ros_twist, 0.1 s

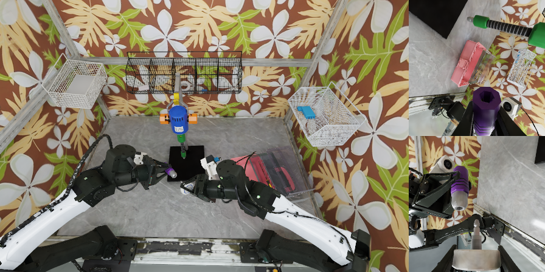R 145 -5 268, 21 89 -41, 7 -43 -90, 45. L 216 73 268, 47 -71 -52, 48 -29 83, 25. Camera -127 -66 871, 64 1 -77, 2 -100 0

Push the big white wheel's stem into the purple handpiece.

right_twist: {linear: {x: 0.001, y: -0.001, z: -0.003}, angular: {x: 0.00, y: 0.00, z: 0.03}}
right_gripper: {position: 0.033}
left_twist: {linear: {x: 0.000, y: 0.000, z: 0.000}, angular: {x: 0.00, y: 0.00, z: 0.00}}
left_gripper: {position: 0.012}
